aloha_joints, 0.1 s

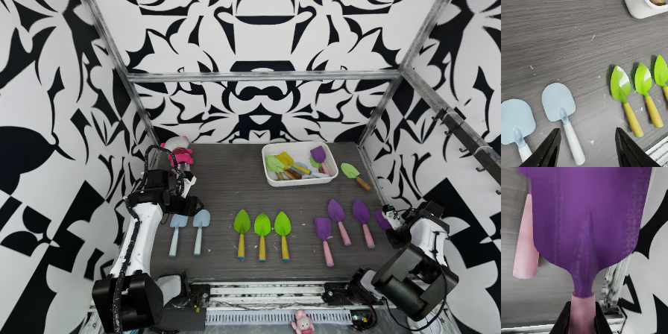R joints -47 71 46 -50 2 -58, 162 -487 88, 15 -21 -97, 15 -96 23, 21. L joints 8 68 59 -58 28 18, 269 264 178, 39 -41 -83, -33 -90 29, 55. Camera -118 63 895, 62 -1 -78, -1 -100 0
[0.135, 1.192, 1.029, -1.010, 0.482, 0.316, 0.58, -0.819, 1.232, 0.794, -0.877, 0.028, -1.004, 0.22]

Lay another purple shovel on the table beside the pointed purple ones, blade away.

[0.135, 1.192, 1.029, -1.010, 0.482, 0.316, 0.58, -0.942, 1.282, 0.668, -0.736, -0.034, -1.067, 0.00]
